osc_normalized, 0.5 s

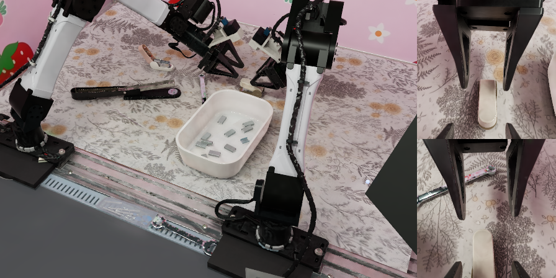R 427 -94 59, -3 80 -60, 100 4 0, 45. L 426 -29 67, 8 -86 -50, -100 -9 -1, 47. Camera -535 -444 795, 65 34 -69, 45 -89 -2

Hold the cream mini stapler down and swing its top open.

[0.000, 0.002, 0.003, -0.003, 0.003, 0.006, 0.07, 0.001, -0.005, -0.018, -0.013, -0.005, -0.005, 0.00]
